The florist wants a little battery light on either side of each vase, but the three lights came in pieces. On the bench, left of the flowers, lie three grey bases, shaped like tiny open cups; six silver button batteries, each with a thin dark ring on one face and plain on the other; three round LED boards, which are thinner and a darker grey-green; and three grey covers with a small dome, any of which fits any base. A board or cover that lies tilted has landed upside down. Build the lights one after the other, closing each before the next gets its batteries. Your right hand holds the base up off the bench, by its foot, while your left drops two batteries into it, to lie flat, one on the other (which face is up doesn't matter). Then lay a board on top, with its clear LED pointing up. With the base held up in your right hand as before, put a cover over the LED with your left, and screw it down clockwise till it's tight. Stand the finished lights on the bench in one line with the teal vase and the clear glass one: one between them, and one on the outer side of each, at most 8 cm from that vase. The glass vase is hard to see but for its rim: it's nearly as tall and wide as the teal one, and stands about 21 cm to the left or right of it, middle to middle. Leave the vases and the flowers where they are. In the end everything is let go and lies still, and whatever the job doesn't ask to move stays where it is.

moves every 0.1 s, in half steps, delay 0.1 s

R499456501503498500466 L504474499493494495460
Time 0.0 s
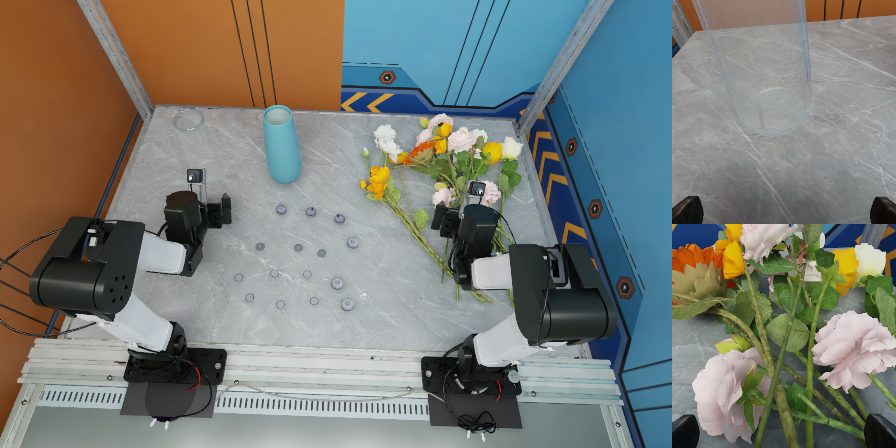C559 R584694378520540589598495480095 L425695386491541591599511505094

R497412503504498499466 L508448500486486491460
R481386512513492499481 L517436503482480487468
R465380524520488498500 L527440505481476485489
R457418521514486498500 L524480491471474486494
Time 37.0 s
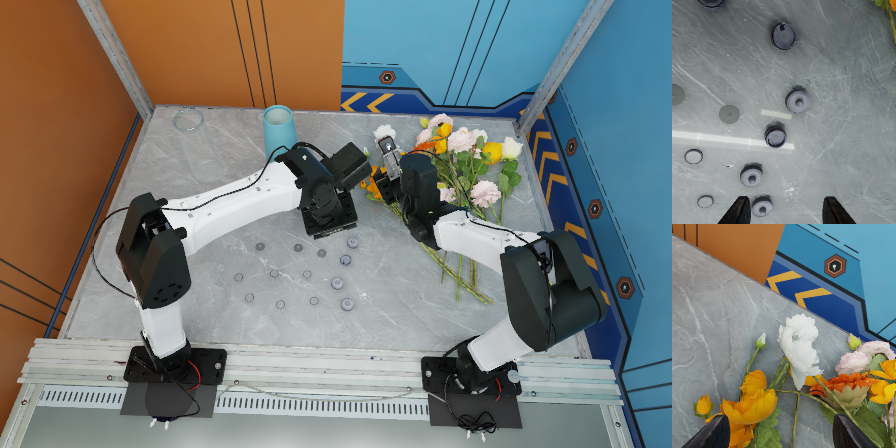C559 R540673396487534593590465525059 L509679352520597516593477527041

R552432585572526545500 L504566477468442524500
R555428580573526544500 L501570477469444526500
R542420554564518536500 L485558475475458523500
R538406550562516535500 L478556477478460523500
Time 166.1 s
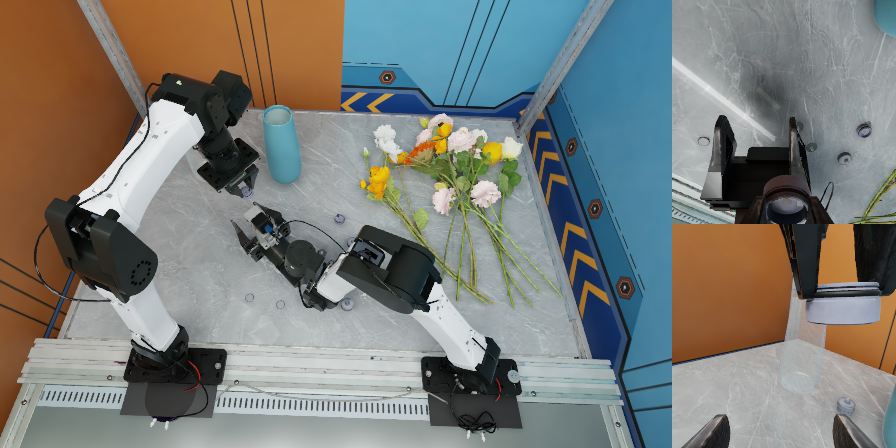C559 R455678362431484571572489568059 L459660363514599505570487570023

L488520490493506501490
L488518492
L489514494
L487514495
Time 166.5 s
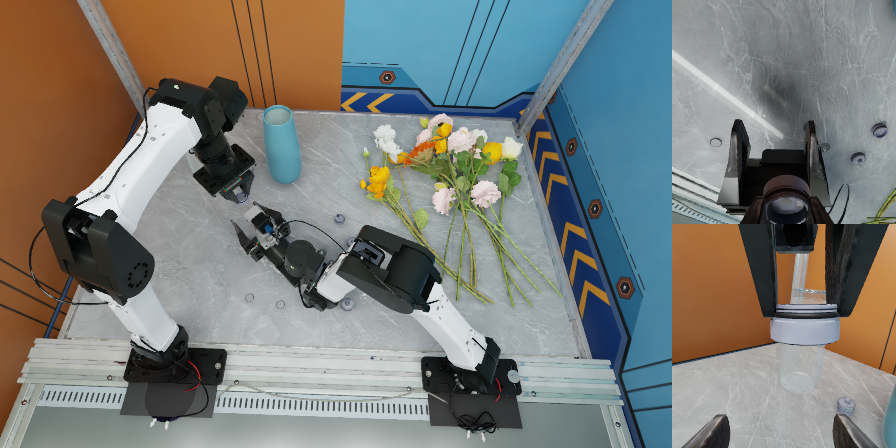C559 R455678362431484571572489568059 L456663360513599501571490569023

L489512500499500499490
L494510503
L498508504
L501508504
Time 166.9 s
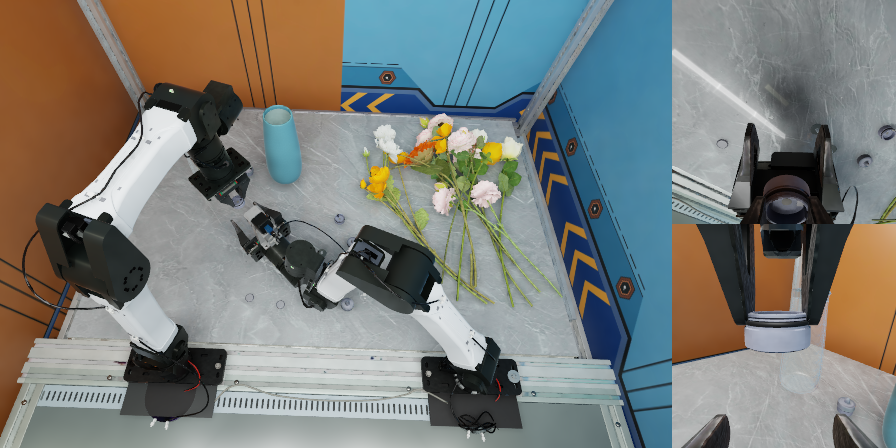C559 R455678362431484571572489568059 L455663360513599501571490570023

L501506504
L501506504
L501506504
L501506504
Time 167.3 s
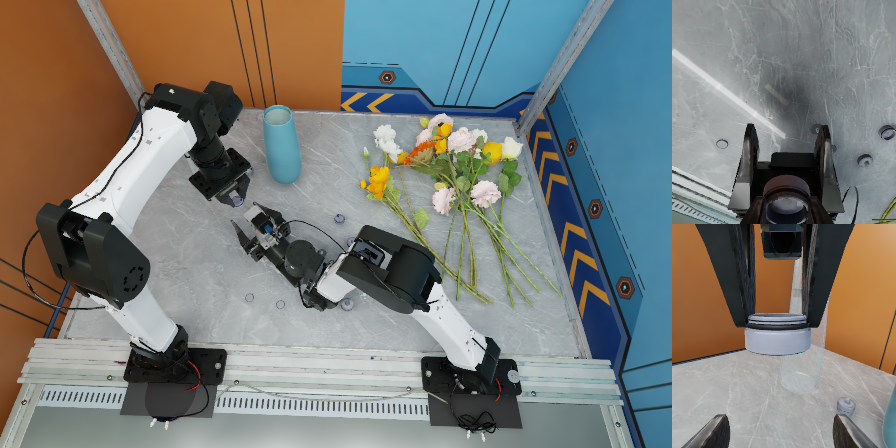C559 R455678362431484571572489568059 L455663360513599501571490569023

L500504503
L500504503
hold
hold
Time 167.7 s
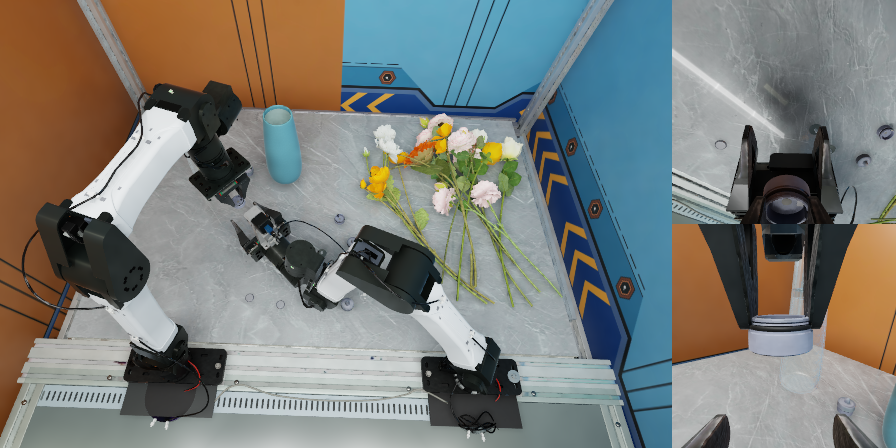C559 R455678362431484571572489568059 L455664360514599501571489569023

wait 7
L501520501
L504532502
L504538502
L505522506
L507514507
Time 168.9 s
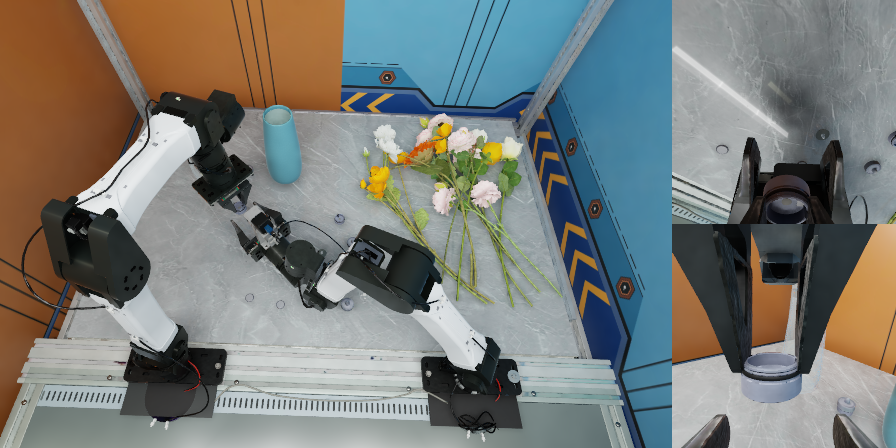C559 R455678362431484571572489568060 L455669360513599498571492570023

L507512507
L506516503
L506514503
L506512503
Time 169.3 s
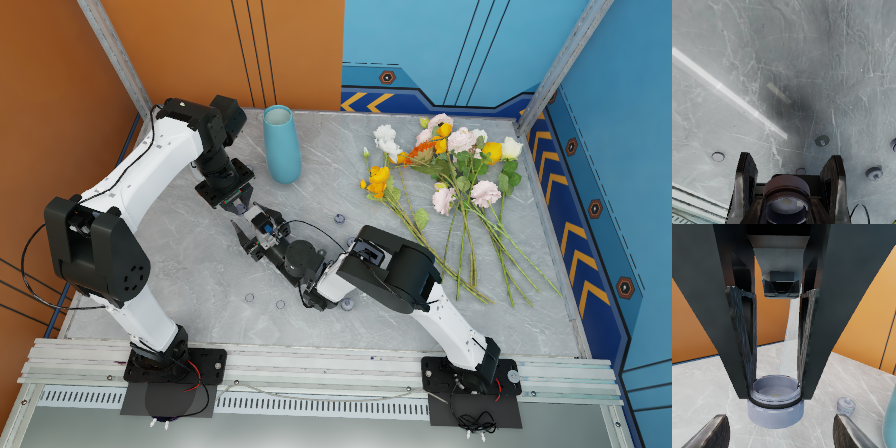C559 R455678362431484571572489568060 L455673360513599499571492569023

L506512503
L506508503
L504502502
L504498502
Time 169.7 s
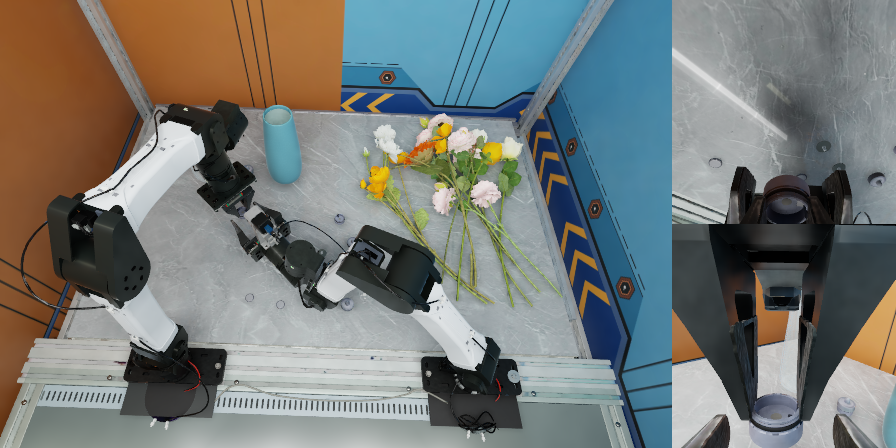C559 R455678362431484571572489568060 L455675361513599499571491569023

L503496500
L504494499
L503494497
L503494497
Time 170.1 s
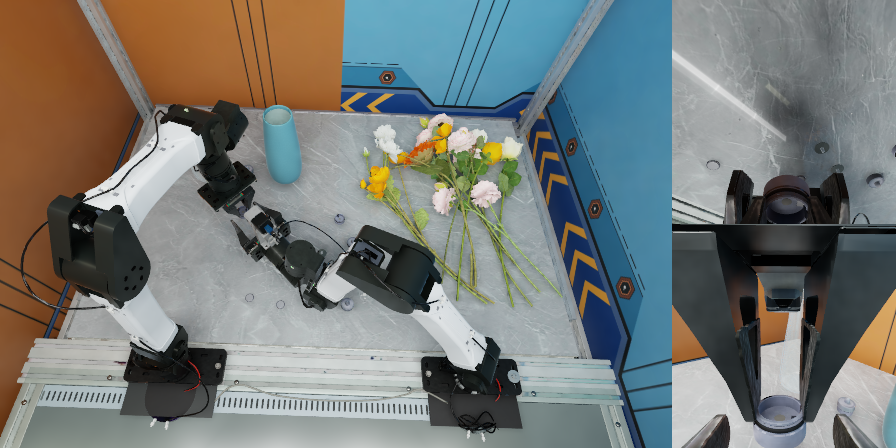C559 R455678362431484571572489568060 L455675361513599499571491569023

L503494497
L503494497
L503494497
L501494499
L500494500
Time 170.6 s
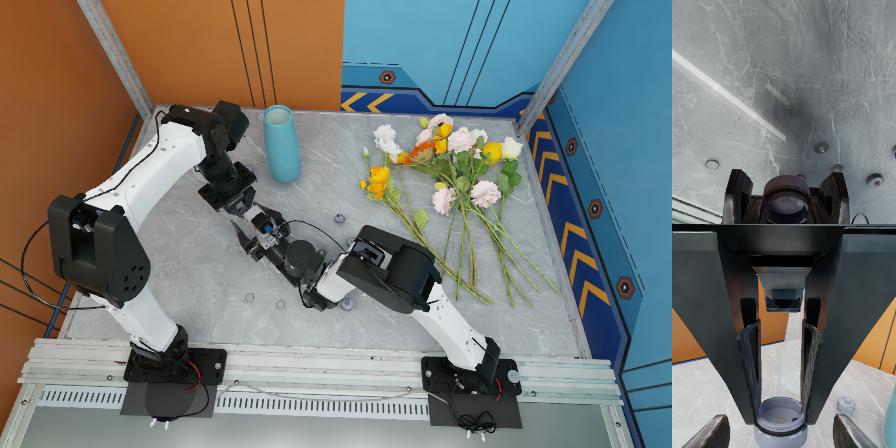C559 R455678362431484571572489568060 L456675361513599499571491570023

L500494500
hold
hold
hold
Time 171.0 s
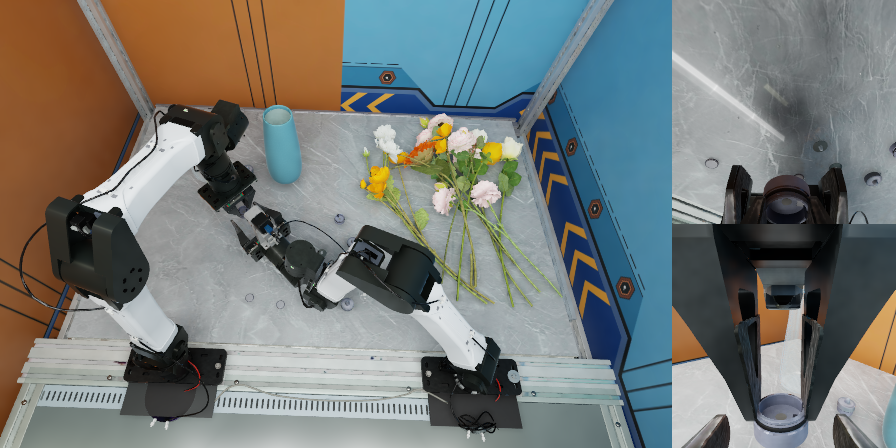C559 R455678362431484571572489568060 L456674361514599500571490570023

hold
R500500500500500500460
R500500500500500500460
R500500500500500500460
R500500500500500500475
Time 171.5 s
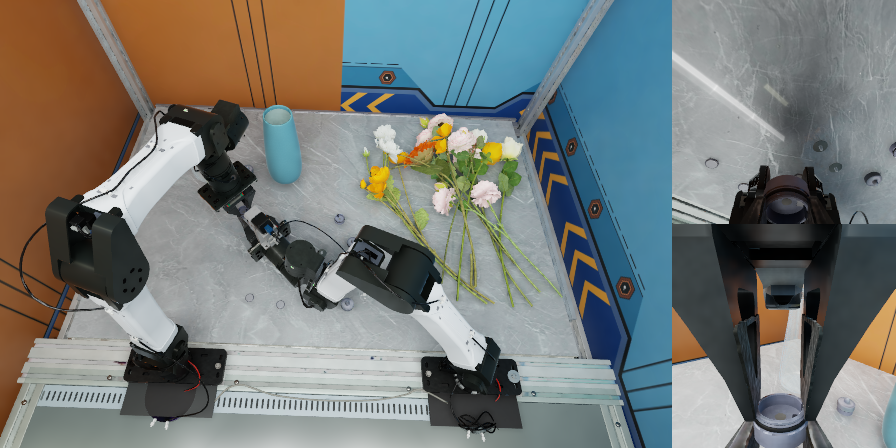C559 R455678362431484571572489568025 L456674361514599500571490570023

R500500500500500500476
R500500500500500500476
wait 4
L500500500500500500515
L500500500500500500515
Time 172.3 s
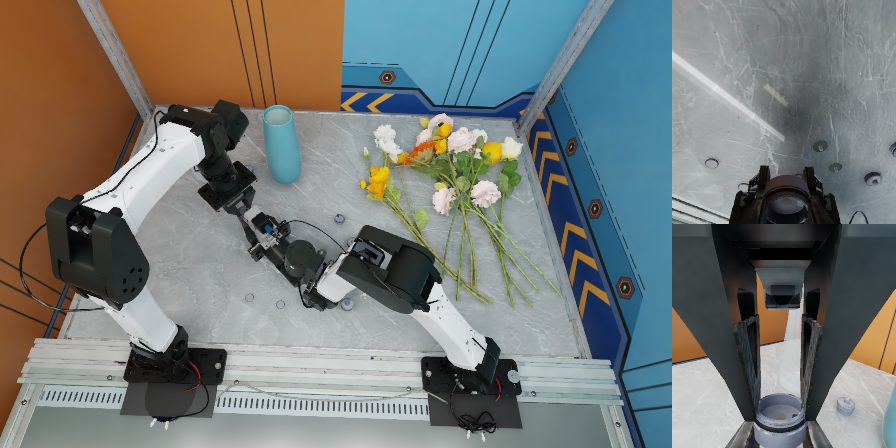C559 R455678362431484571572489568025 L456674361514599500571490570025

L500500500500500500512
hold
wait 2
L497478500
L493456501
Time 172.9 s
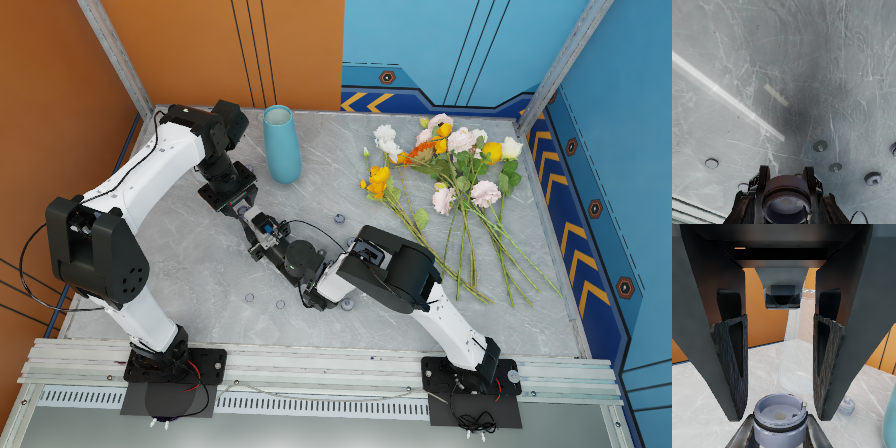C559 R455678362431484571572489568025 L456673361514599500571490570037

L493458501
L493476498
R517500525500506500490 L492500491494502503500
R535500549500512500490 L493504493494502503500
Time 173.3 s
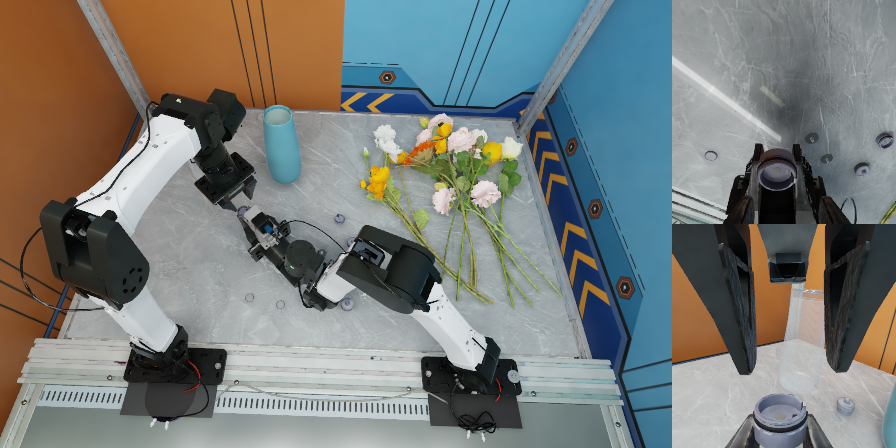C559 R455678362431484571572489568025 L456669361514599502571488570037

R535500549500512500490 L494504497
R546500561500516500490 L494504500
R549500561500516500490 L496502501
R539500548500512500490
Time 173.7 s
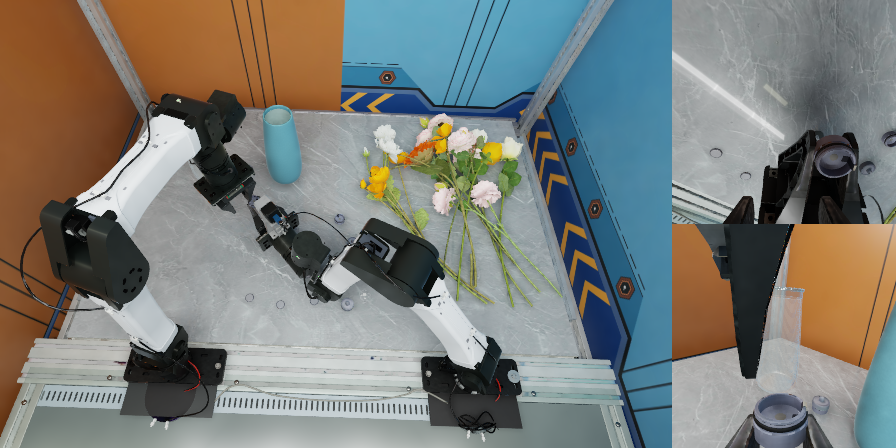C559 R461678371437484576578489562025 L455669360514599501572490569037

R546500556500514500490
R550500557500514500490 L498504504
R541500547500512500490 L500504503
R527500529500508500490 L501518475500498503500
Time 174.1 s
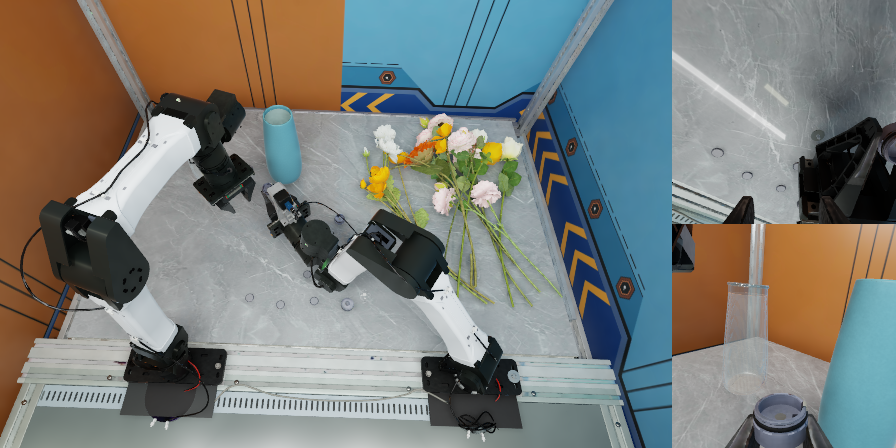C559 R469678380444484581583489555025 L455668360514599500572490569037

R508500509 L502532449500498506500
L503542424500498506500
L506522442506498503500
L509518448510496502500
